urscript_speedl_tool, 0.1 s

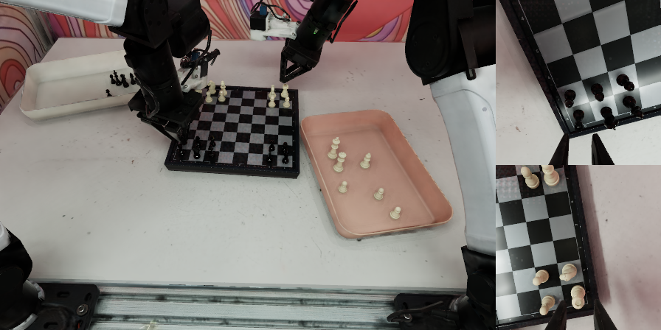R 80 408 611, -39 92 10, 26 0 96, 22. L -124 414 430, 4 99 11, 92 0 -40, 18. Camera 483, 0 75 66, 100 0 0

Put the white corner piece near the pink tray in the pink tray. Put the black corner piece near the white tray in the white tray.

speedl(in_tool([0.000, 0.005, -0.003, 0.00, 0.00, 0.00]), a=5) # right
rq_move(196) # right
speedl(in_tool([0.000, 0.000, 0.000, 0.00, 0.00, 0.00]), a=5) # left
rq_move(208) # left
